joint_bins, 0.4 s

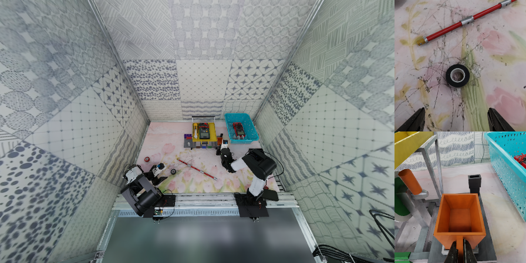R joints 34 104 29 56 30 16, 392 -149 75, 95 3 -31, 0 -99 -11, 6. L joints 46 70 30 -65 46 113, 161 297 70, 38 -64 -67, -86 -51 0, 69. Camera -113 57 887, 63 -1 -77, -1 -100 0

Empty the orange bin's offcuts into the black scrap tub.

133 132 131 127 134 120 0 128 128 128 128 128 128 192
